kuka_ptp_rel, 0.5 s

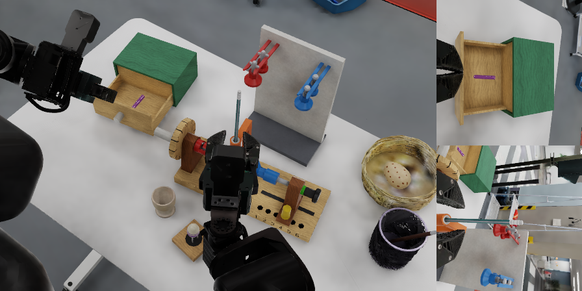R joints -28 -51 60 -125 -51 10 -34, 489 -18 221, 84 49 -23, 50 -87 -1, 31. L joints -53 72 -71 -115 114 19 57, 484 311 118, 56 10 -83, 17 -98 0, 0. Camera 18 -325 967, 47 34 -81, 59 -81 0

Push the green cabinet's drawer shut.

R: PTP_REL {A1 7.87, A2 -11.93, A3 0.73, A4 2.33, A5 5.07, A6 -17.86, A7 12.74}
R: GRIP(32.4)
L: PTP_REL {A1 6.60, A2 -1.49, A3 -3.35, A4 -1.44, A5 -11.99, A6 -11.70, A7 -0.30}
